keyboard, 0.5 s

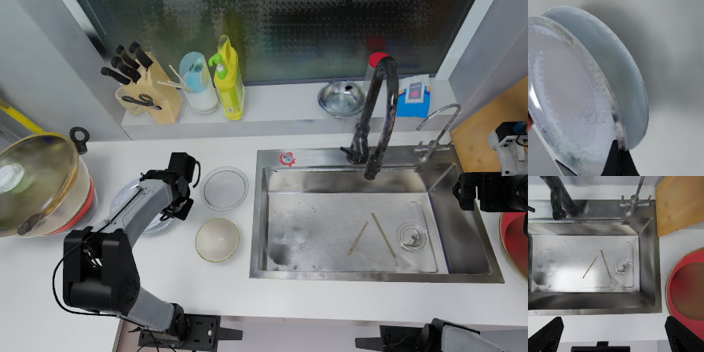R 370 542 249, 4 88 47, 100 -2 -5, 95. L -363 772 334, -50 86 13, 81 52 -27, 2. Camera 1068, -9 87 49, 99 10 0

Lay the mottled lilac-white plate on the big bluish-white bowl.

L> d1 f14 w1 x2
